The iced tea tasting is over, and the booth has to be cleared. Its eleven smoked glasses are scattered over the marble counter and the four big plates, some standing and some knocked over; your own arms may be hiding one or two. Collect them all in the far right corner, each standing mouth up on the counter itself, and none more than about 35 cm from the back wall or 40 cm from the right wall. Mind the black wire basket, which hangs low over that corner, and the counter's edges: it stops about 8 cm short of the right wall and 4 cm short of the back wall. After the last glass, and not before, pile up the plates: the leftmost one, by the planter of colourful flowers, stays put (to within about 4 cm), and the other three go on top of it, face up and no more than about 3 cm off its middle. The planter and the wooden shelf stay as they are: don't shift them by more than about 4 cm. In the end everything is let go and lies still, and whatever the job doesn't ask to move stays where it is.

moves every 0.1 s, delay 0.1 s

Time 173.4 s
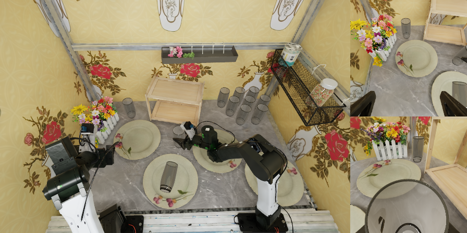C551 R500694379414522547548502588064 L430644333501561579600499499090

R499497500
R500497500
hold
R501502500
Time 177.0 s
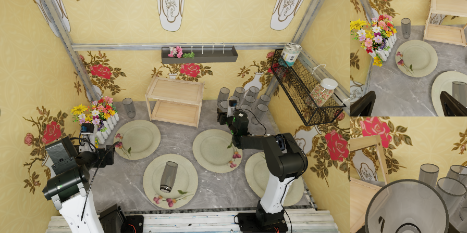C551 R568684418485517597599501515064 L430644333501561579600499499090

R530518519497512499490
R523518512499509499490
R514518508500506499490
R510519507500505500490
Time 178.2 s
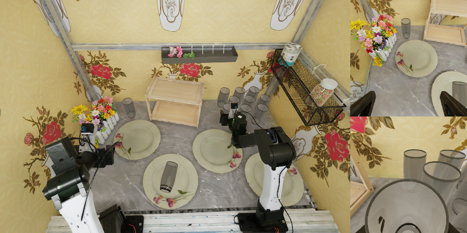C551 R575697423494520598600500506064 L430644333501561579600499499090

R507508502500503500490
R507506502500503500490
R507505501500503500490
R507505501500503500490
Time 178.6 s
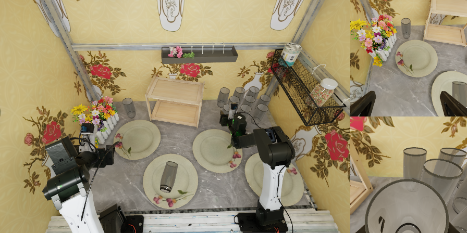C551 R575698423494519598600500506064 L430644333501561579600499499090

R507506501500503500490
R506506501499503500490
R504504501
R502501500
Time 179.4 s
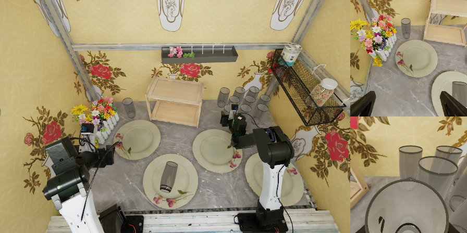C551 R577699424497519598600499503064 L430644333501561579600499499090

R499500500500500500520
R499499500500500500520
R499499500500500500518 L500499500
R499505499
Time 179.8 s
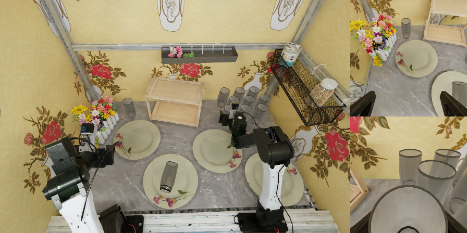C551 R577697424497516599600500503083 L430644333501561579600499499090

R500507482496500499500 L499505511
R500505468496500499500 L498511522501498500500
R502502454497500499500 L497517532502497500500
R501494464 L492517528501495500500
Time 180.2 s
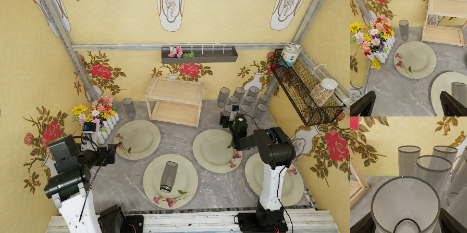C551 R578700417498520598600499502083 L432646336504560580600500496090

R496488466500499501500 L489514530502492501500
R491489466498499501500 L490511532503492501500
R482494460491499502500 L493515536504492501500
R474498461485499503500 L492518538504491501500
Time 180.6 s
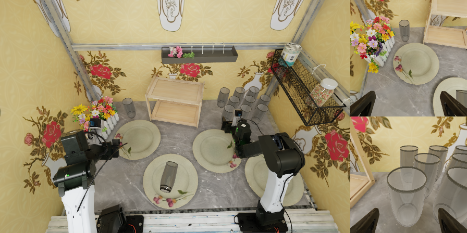C551 R576694407497519598600501503083 L432650345501560580600500499090

R476506468483499503500 L491515533504491501500
R476517468477500503500 L492512533505490502500
R476527466472501502500 L493511534506490502500
R478528468473501501500 L495511530505491502500
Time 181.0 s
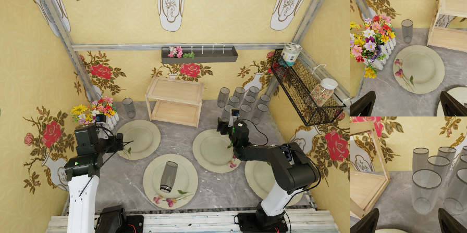C551 R566690399493531595600506505083 L432656354497560580600500504090

R474519469474501502500 L494512530505491502500
R474516468473501502500 L494513532506490502500
R481516472477502501500 L495512526505492502500
R480515468476501501500 L496514527505491502500
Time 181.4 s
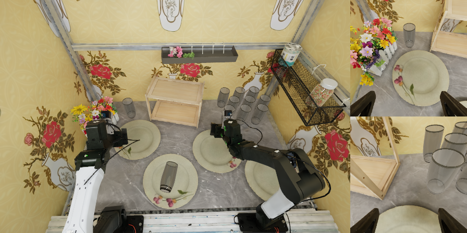C551 R555690393489547587599512506083 L432661363492558581600502509090

R481516465474502500500 L496513529506490502500
R482514467476502500500 L497513528506491502500
R478509464476501500500 L496516529506490502500
R479511461474502500500 L496515530507490502500
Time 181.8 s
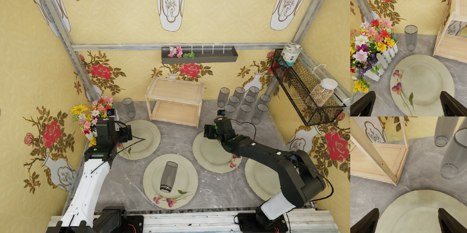C551 R546690386487562577599516504083 L433665371486555583599503514090

R482511463476502499500 L497512527507491502500
R481512461475502499500 L497514528507490502500
R480518457472502498500 L498515529508489502500
R483522459473501497500 L498514526508490502500
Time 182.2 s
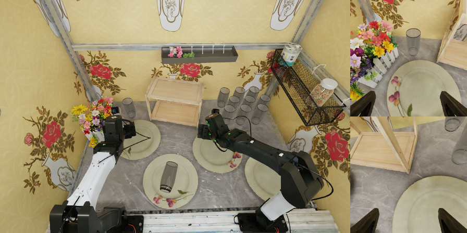C551 R537686379485573567598520500083 L434670379480550584598504521090

R481521457472500498500 L498516526508490502500
R481520455472501497500 L497515526508489502500
R483518459474501497500 L497513524508490502500
R481516456474501497500 L498515525508490502500
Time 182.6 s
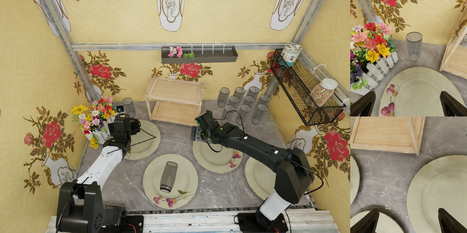C551 R527686371482583553597523497083 L435676388474546585596505527090

R482516454472501497500 L498515526509489503500
R482515454473501497500 L499515526509489503500
R481514452472501497500 L499515527510489503500
R482513449471501496500 L498511528512489502500
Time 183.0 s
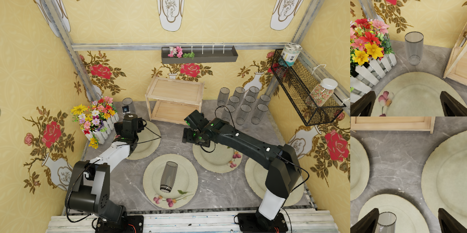C551 R518686363479591537597525492083 L436684395467542584594507533090

R483513452472501495500 L498506528513489502500
R483513450472501495500 L499504530514489502500
R484513448472501495500 L499504530514489502500
R486513450473501495500 L499505528513489501500
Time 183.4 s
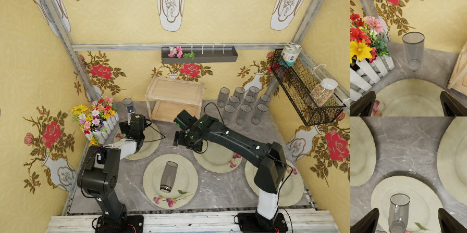C551 R507685353477595519596526487083 L437689404460534585591507541090

R484514450473502495500 L497508528512490501500
R485515451473502494500 L496508526512490501500
R487516453475502494500 L495508525511491502500
R496515461479501493500 L495506516508493501500
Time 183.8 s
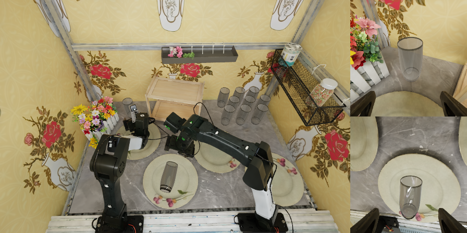C551 R497686344474597502595525482083 L437694413453526584588504548090

R501518467482501493500 L494504514506494501500
R503519473485500493500 L493502512505495501500
R502521475487500493500 L493504514504495502500
R501521475488499493500 L494509510502496502500
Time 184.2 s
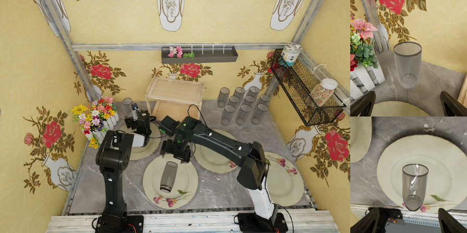C551 R495688339475597494595523478083 L437693418451521585587501550090

R503520479490499493500 L492510508500497502500
R506520483492499493500 L490508507500497502500
R508520486493499493500 L489506507500497502500
R509522486493499493500 L488507508499497502500
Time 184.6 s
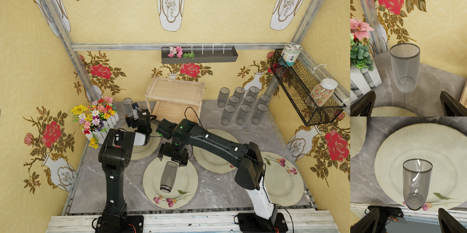C551 R493690337474596492595523477083 L436694421450519584586500551090

R510525484493499492500 L489509507499498502500
R510523484493499492500 L491510506498498502500
R510519485493499493500 L493511503498499502500
R511516486493499493500 L495510502498499502500
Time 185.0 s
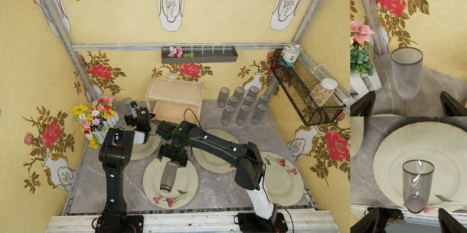C551 R492692336474596491595523477083 L435694423449519584585500552090

R512516486493499492500 L495510501497499502500
R513516486493498492500 L495510500498499502500
R513516486493498492500 L495510500498499502500
R513515487493498493500 L496510500
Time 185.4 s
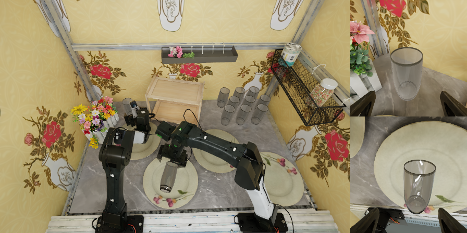C551 R492694336475596490595522477083 L434695423449519584585501552090

R510511489495499494500 L497506500
R506505493497499496500
R503500496
R501499499
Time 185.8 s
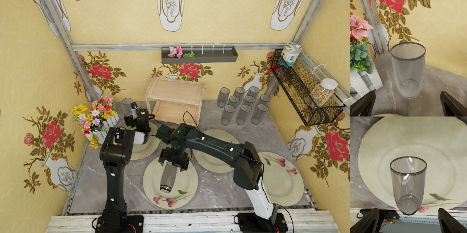C551 R495697333481597485596515477083 L434697423448520583585502552090

R500498501
R499498502
R499498502
R499498502
R499498502
R499498502
R499498502
R499498502
R499498502
R496509499502500501508 L495501509500500500488
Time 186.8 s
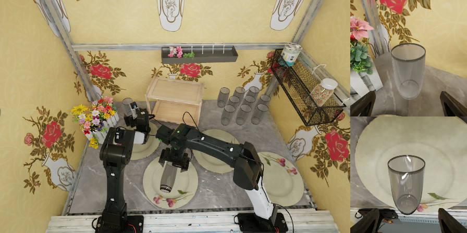C551 R495697333481597485596515477083 L434697423448519583585502552090

R494520496503500500508 L489502520500500500488
R493530494 L484504528499500500493
R492531493 L485509528
R493524498 L492512519496503500500
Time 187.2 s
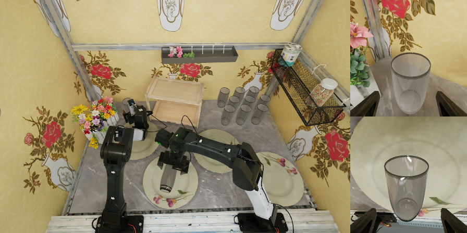C551 R494703330482597485597515479090 L427695430445516582583500556078

R494523501502503501500 L497514516495504500500
R495523501501503500500 L499514514495504500500
R497523499 L499512515496503500500
R497518499 L499511510496503500500
